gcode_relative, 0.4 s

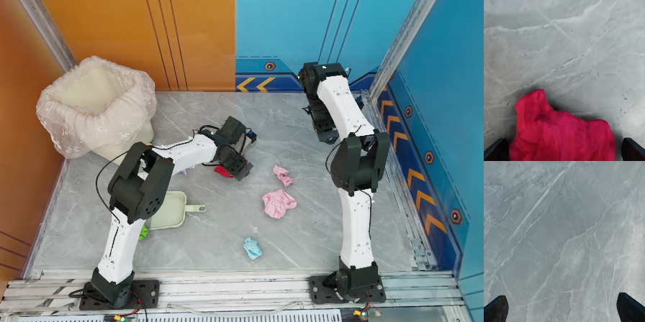R 450 -301 140, 5 -40 -91, -99 -12 0, 91. L 401 -14 14, 28 -30 -91, -74 -67 0, 92. Camera -110 1 851, 53 -3 -85, -3 -100 2

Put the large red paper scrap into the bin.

T1 G91 G1 X0.0 Y0.0 Z0.0 A0.0 B0.0 C0.0 S91.4
T2 G91 G1 X0.1 Y-1.0 Z0.5 A0.1 B0.0 C0.0 S86.8
